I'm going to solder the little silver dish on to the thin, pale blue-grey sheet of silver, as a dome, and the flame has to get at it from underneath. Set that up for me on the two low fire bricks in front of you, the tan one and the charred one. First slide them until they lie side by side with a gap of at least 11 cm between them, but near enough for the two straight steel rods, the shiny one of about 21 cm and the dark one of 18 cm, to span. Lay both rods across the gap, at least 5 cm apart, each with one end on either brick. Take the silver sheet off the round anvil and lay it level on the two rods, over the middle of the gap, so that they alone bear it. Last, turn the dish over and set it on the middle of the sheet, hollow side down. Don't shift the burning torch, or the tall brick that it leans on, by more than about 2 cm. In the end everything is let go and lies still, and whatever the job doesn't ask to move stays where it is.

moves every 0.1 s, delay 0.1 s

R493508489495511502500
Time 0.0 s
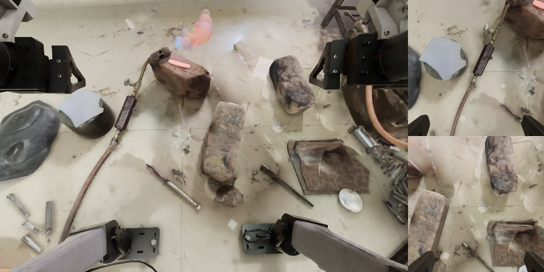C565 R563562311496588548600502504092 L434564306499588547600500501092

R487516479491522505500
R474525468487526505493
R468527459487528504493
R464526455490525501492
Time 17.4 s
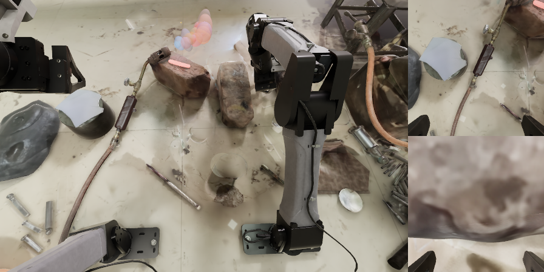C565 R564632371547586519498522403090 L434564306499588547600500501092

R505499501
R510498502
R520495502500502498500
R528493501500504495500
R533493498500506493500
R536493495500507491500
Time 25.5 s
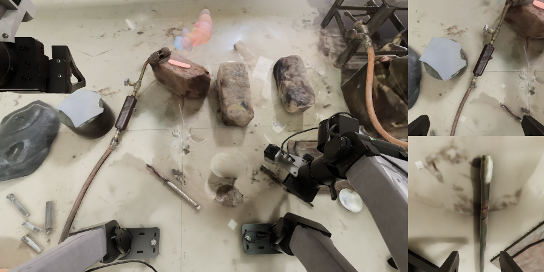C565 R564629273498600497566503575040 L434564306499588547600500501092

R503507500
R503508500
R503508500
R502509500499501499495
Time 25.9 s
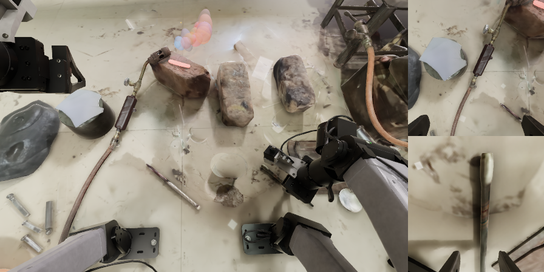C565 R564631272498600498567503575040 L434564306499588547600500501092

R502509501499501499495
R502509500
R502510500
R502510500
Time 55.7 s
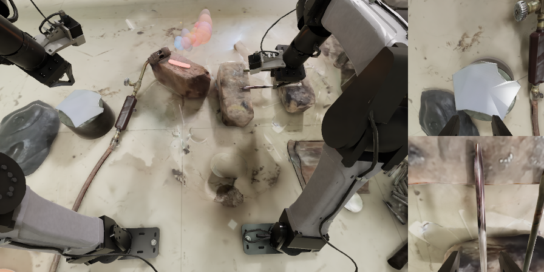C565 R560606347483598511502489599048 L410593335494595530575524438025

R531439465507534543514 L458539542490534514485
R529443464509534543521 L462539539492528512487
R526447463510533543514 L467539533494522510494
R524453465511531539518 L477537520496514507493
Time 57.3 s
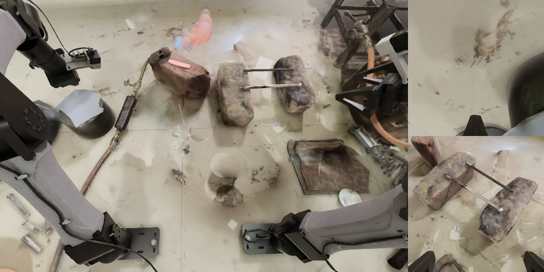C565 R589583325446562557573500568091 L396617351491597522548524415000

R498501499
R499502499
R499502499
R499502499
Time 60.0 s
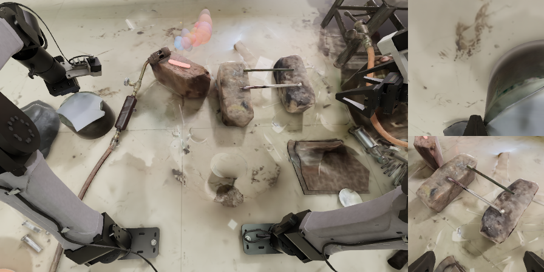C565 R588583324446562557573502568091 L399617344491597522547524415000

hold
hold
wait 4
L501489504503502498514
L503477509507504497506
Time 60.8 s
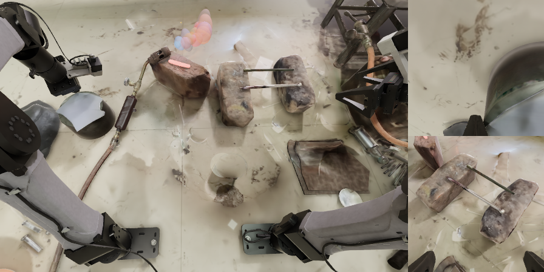C565 R588583324446562557573502568091 L399617344491597522548524415002

L505459506521507495506
L508443500534510493500
L510440484542512495506
L504442478547513497500
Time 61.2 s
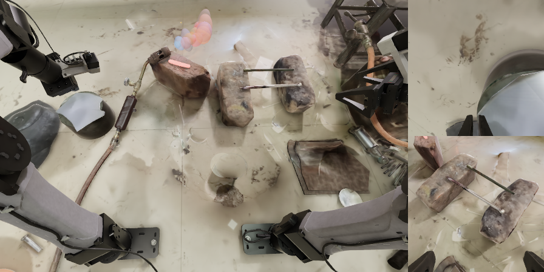C565 R588583324446562557573502568091 L403606339498591541546537420008

L505455473547514502507
L507462472547515505505
L508467471546516511507
L507466469547516515505
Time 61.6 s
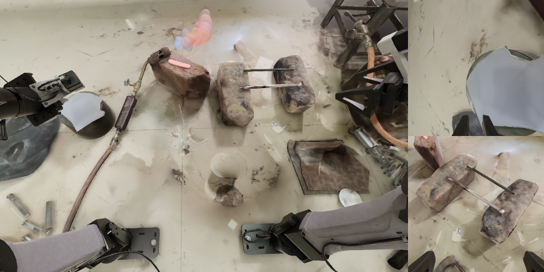C565 R588583325446562557573502568091 L407600321501570571543564437016

L506465469547516524507
L506466468547515530505
L506471476545517538507
L506475481542518544500
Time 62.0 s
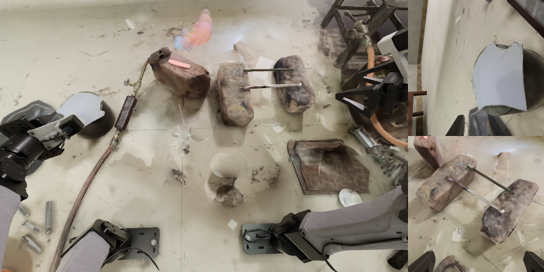C565 R588583324446562557573502568091 L408600307497538593527589464025

L506489492534519542505
L505499497528518539500
L503522500517515523500
L501542499507511508500
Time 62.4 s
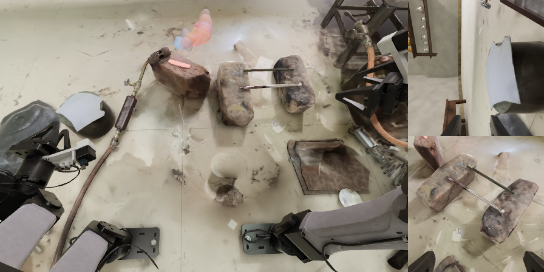C565 R588583324446562557573502568091 L409606305503518598505598482029

L501527498505507507500
L500498500508505511500
L498481501509504514500
L499488499506503510500
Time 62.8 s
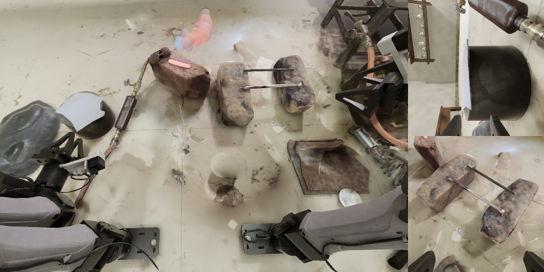C565 R588583324446562557573502568091 L410615305507517598505598483029

L500494498504503506500
L499495498503502506500
L500497499502502504500
hold
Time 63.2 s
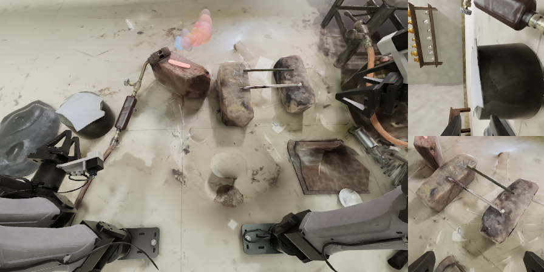C565 R588583324446562557573502568091 L410613305508514599500599486029

hold
L499502500
hold
hold
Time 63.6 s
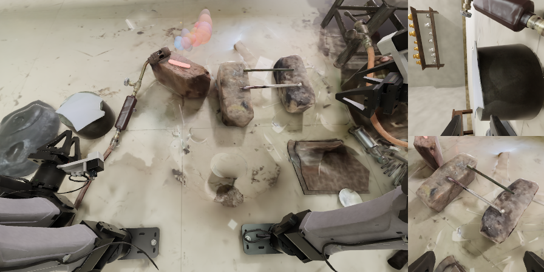C565 R588583324446562557573502568091 L410613305509514599499599486029

hold
L499501505501501498500
L499502511503502497500
L499504515503504497500
L500501518503505498500
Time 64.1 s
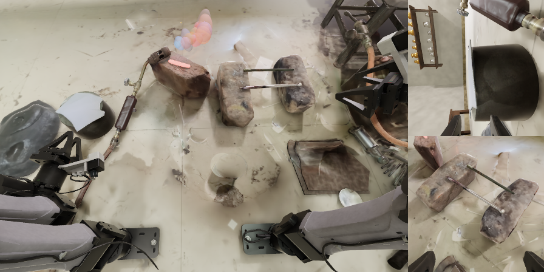C565 R588583324446562557573502568091 L409616306510514598502599485029

L503495518503506501500
L504493517503506502500
L504496512502504501500
L504500508502503500500
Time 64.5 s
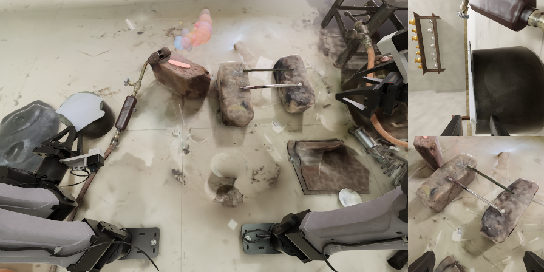C565 R588583324446562557573502568091 L409615310515512598498599488029

L504501505
L503499504
L503495504501501499480
L503494504500501498480
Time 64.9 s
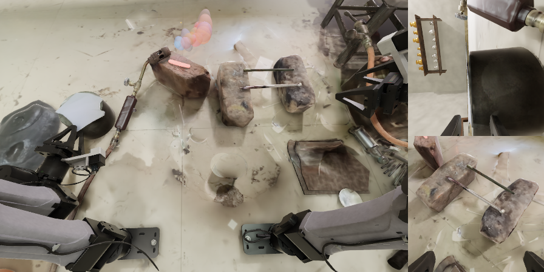C565 R588583324446562557573502568091 L409616311515511598498599489021

L504494504500501498479
L504493504500501498489
L504495503498501496500
L504499502496501493500
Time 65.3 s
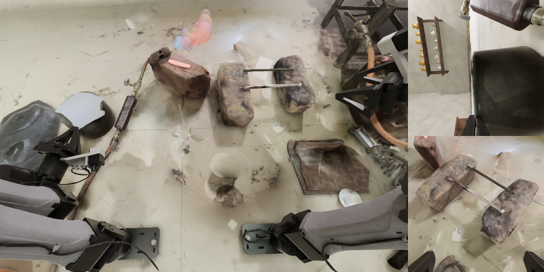C565 R588583324446562557573502568091 L409615311515510598496599490002

L504495502496501492500
L505491502495501491499
L504482503498501495499
L503475504500501498499
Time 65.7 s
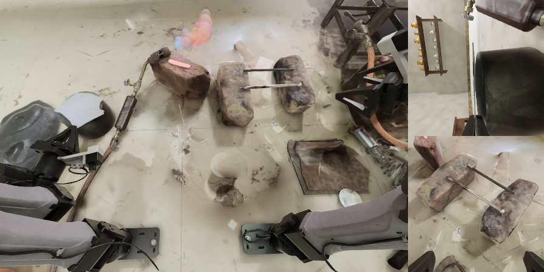C565 R588583324446562557573502568091 L409612311515512598498599488001

L502481504
L502487505
L502493505
L502493505
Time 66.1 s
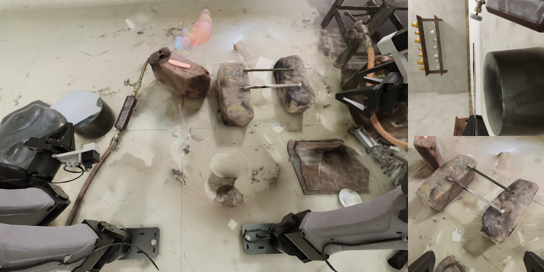C565 R588583324446562557573502568091 L410609311515512598499599488001

L502492505
L501491505
L500491504
L499493502
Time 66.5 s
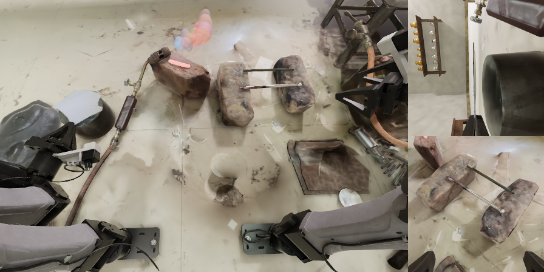C565 R588583324446562557573502568091 L410608311516511598500599488001

L500496501
hold
hold
hold
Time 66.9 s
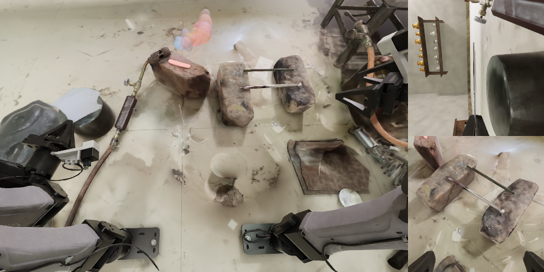C565 R588583324446562557573502568091 L410607312517511598500599489001

hold
L505504501497496498499
L512507502493493495499
L528504502491494495499
L539505500489495495499
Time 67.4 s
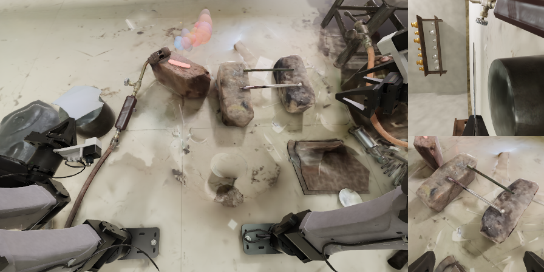C565 R588583324446562557573502568091 L415605313515513598500599487001

L545503501489497496499
L545504501489498497499
L545504503491499498499
L545504503492500500499
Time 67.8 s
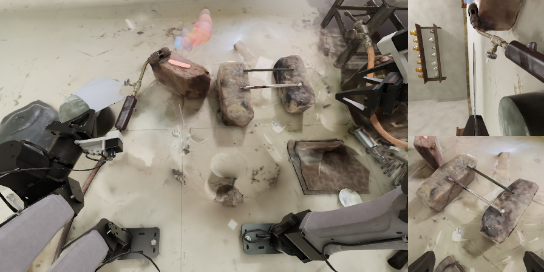C565 R588583324446562557573502568091 L433597316521515597496599486001

L545503505494501501499
L544498506497502502499
L544494509500502502499
L545487512503502502499
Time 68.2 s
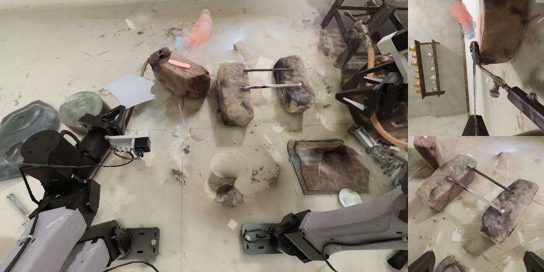C565 R588583324446562557573502568091 L454597317532519593492598482001

L547481515506502501499
L547477517508501500499
L547479518508500499499
L548477519510499498499
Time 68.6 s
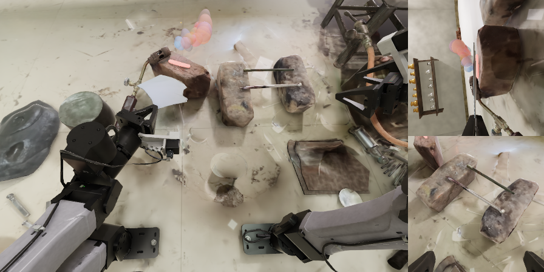C565 R588583324446562557573502568091 L475598318542522588488597481001

L549474520511497497499
L551473520512496496499
L551473520512494495499
L551474521512492494499
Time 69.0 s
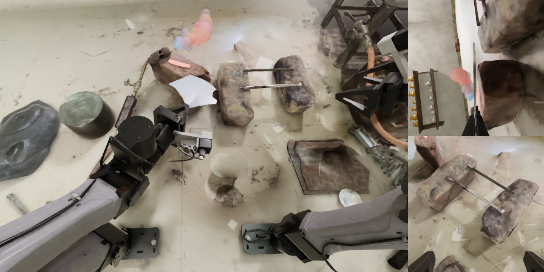C565 R588583324446562557573502568091 L495598320547523585484597482001

L550477522511490493499
L549479523510488493499
L548483524509486493499
L547486525509485493499
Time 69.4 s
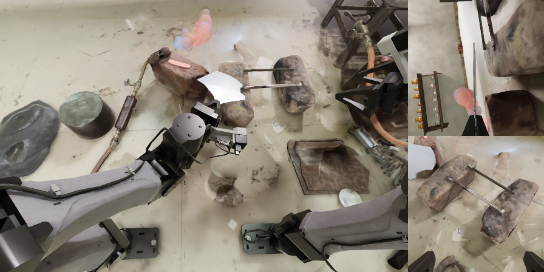C565 R588583324446562557573502568091 L515598324545521587484598485001

L545491526508483493499
L544496527507482494499
L542499528507480494499
L541502528506479494499
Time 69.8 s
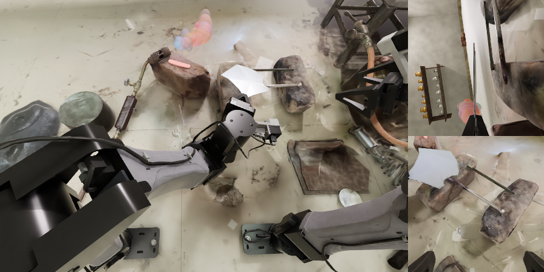C565 R588583324446562557573502568091 L534598331535516592487598488001

L540507528505479495499
L538512527504480496499
L532520526503483496499
L527527524503487496499
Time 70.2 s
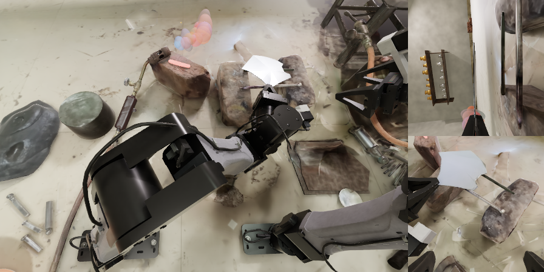C565 R588583324446562557573502568091 L551598339522509597495600492001

L515535519502491498499
L507538515501494499499
L500534509501496499499
L497526507501496498499
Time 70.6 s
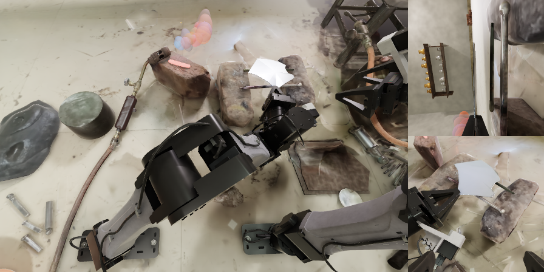C565 R588583324446562557573502568091 L556609342518510598493599491001

L496514506502496497499
L496506506503496496499
L497503506503497495499
L496504506503497496499
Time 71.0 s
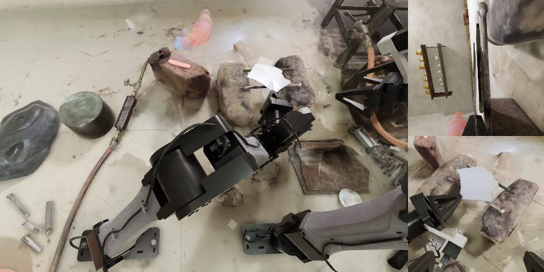C565 R588583324446562557573502568091 L556611342517511598492599490001

L496505505503497496499
L496505505503497496499
L497505504502497497499
L497502503502498498499
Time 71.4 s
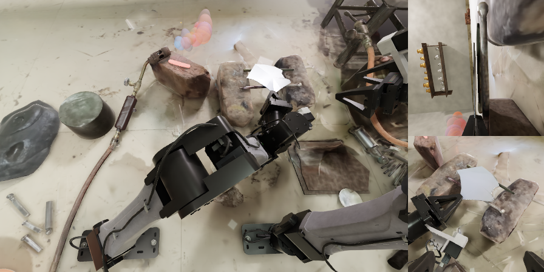C565 R588583324446562557573502568091 L556613343517509598495600492001

L498499502
hold
hold
hold
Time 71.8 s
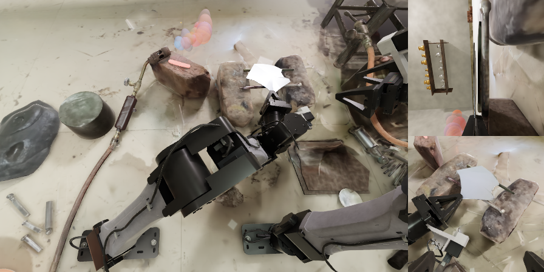C565 R588583324446562557573502568091 L556612343516507598497600493001

hold
hold
L500500501503500500499
L500499500506500499499
L500503501505500499499
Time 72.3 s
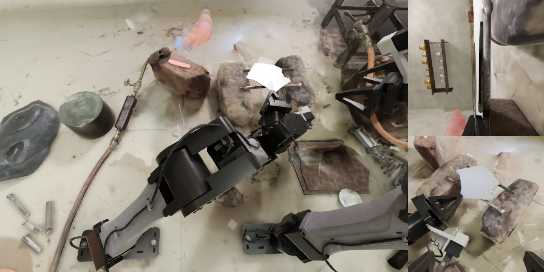C565 R588583324446562557573502568091 L556613343516505599497600495001

L500506500504500500499
L500504500
L500505500501500501499
L500505500500500501514
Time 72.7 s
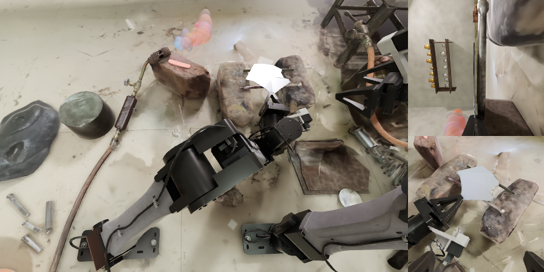C565 R588583324446562557573502568091 L556614343516502599498600498001

L500505500499500502507
R501500500 L500505500499500502527
R502501501500500499500 L500507500499500502521
R506505490498503497500 L499507494499501502516
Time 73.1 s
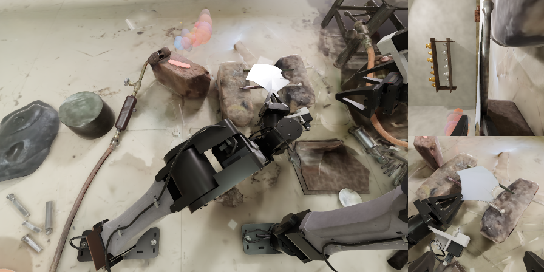C565 R588583324446562557573502568091 L556613343515501599500600499029

R511509479497507495500 L498507488499502502500
R516515461494512494500 L497510479498504503500
R522512447495517491500 L495514472497505506500
R525510438494521488500 L499499471496506505507
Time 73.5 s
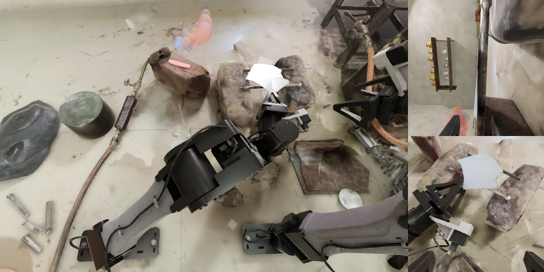C565 R591589315451566557579507561091 L553617341516502599498600498032

R526512434493523488500 L504477473496508503507
R526518434492524488500 L506450474492512493512
R527524435491526489500 L505436474487516485509
R527530436490526490500 L498442472479520477512
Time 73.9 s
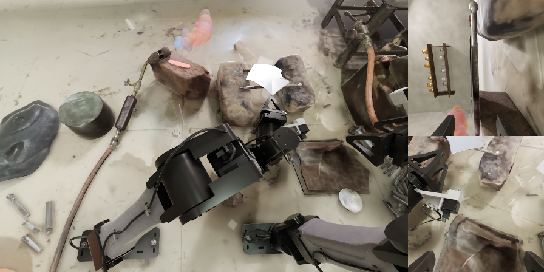C565 R597595293472574561593504537091 L553608335522506597500600494046

R529533438489526489500 L494458470473522474508
R529538442489524490500 L483480469467520475511
R528542444488523490500 L474494470462518476507
R524543451489520491500 L462503471458513477511
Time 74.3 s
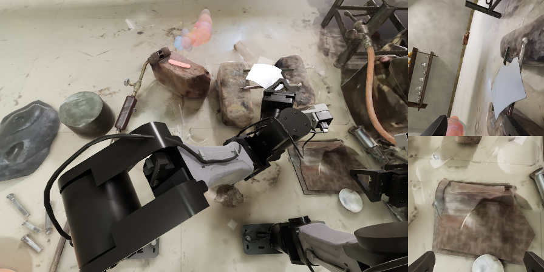C565 R604608274491581558599504510091 L549591328542515589527592472060

R521541457490517492500 L456506469456510476508
R513535467492512495500 L452509465454507476511
R506531475494510498500 L450514461451504476507
R504520485496506499500 L449515460449501476511
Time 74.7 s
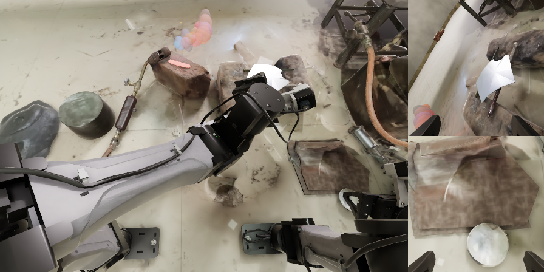C565 R605621263500586552600503494091 L535585323553530579548567443074

R504512491497503499500 L449514458448498476508
R507504494498502498500 L450512460450495477511
R506503495498502498500 L452510461452493478507
R504502495 L459505470463493482507
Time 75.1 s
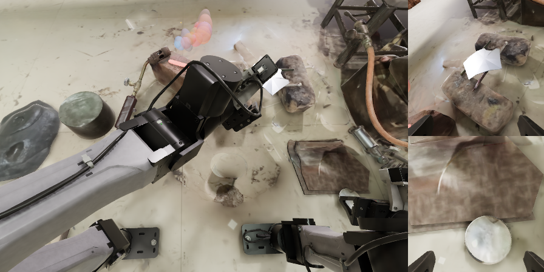C565 R606623262501586551600503493091 L519581318558543569566526429087

R503502495 L466496479474494485500
R502502496 L480496482483497491500
R501502497 L490497483489500494500
L497499483492503496500
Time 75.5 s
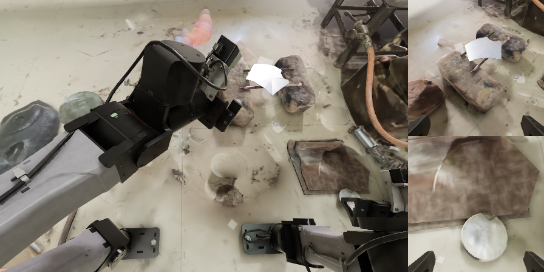C565 R607623261503587550600501492091 L511580316557549566573506432091

L498500485494503498500
L497499486495503498500
L497498487496502498500
L497498489497502499500
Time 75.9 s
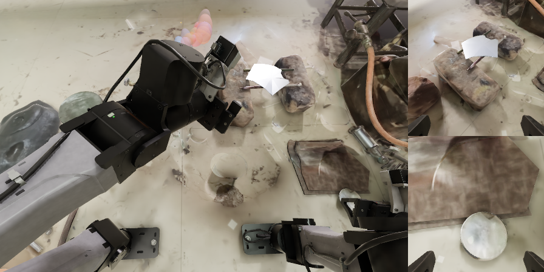C565 R607624261503587549600502491091 L511580314559550564572503431091

L498500492
L499504496
L499504498
L500503500
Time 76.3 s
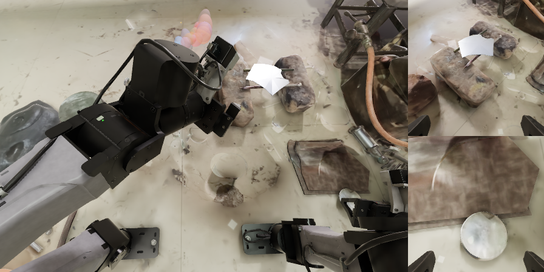C565 R607624261503587549600502491091 L511580312560550562571501430091

hold
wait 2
R509508502500500498500
R517517504500501495500
R516523507500501496494
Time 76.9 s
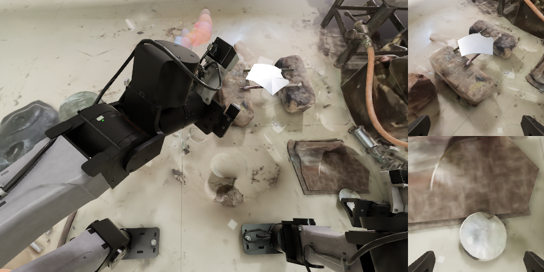C565 R608626261503587549600502490091 L511580312560551562571501430091

R514524508500501496494
R507520510500499498493
R500517509500498500500
R500510507
